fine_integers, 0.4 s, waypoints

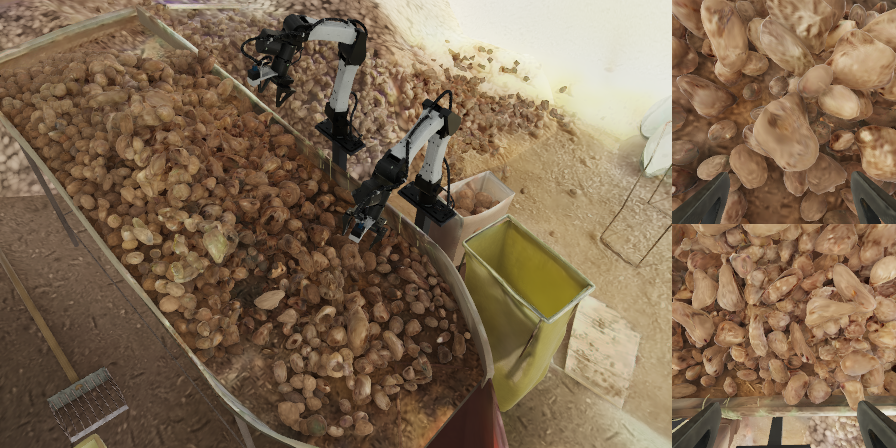R 275 -276 312, 48 -1 -87, -2 -100 0, 94. L 370 265 148, 50 2 -86, 36 -91 19, 88. Camera 1114 997 1516, -42 -47 -78, -75 66 0
27537,-27639,31203,30391,-376,7852,9400,37031,26502,14811,28781,6246,7842,8809

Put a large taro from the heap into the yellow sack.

27530,-27631,31209,30394,-375,7854,9400,39661,26505,9787,28877,6405,7545,8908
